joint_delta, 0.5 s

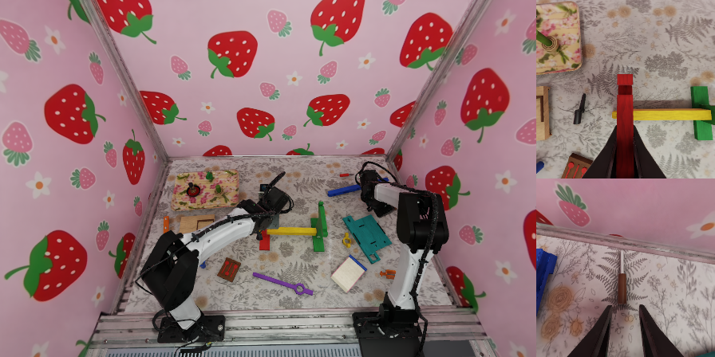R joints -2 120 77 -33 44 70, 412 -439 41, 14 -69 -71, -98 -20 0, 37. L joints -44 96 72 -41 -19 -36, 325 75 131, 51 -4 -86, -5 -100 1, 16. Camera -107 71 893, 63 -1 -78, -2 -100 0

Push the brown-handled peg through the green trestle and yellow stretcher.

R475526494565483453499 L499500496504500498484
